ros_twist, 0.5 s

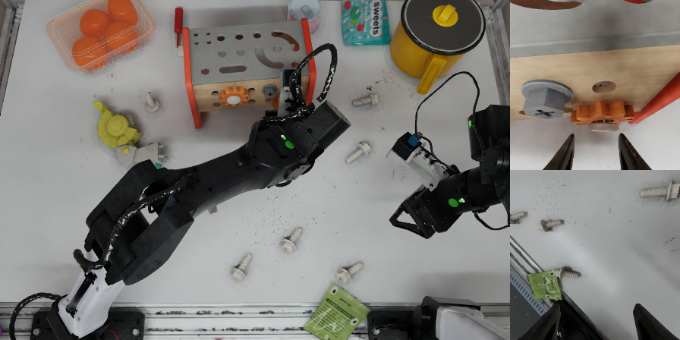R 194 -256 150, 1 40 -92, 62 -72 -31, 69. L 403 -56 81, 74 5 -67, 3 -100 -5, 40. Camera 12 10 876, 33 -1 -94, 0 -100 1

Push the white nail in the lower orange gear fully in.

right_twist: {linear: {x: 0.052, y: 0.083, z: -0.019}, angular: {x: -0.46, y: -0.69, z: 0.05}}
right_gripper: {position: 0.013}
left_twist: {linear: {x: -0.163, y: 0.193, z: 0.034}, angular: {x: 0.32, y: 1.12, z: -0.28}}
left_gripper: {position: 0.043}
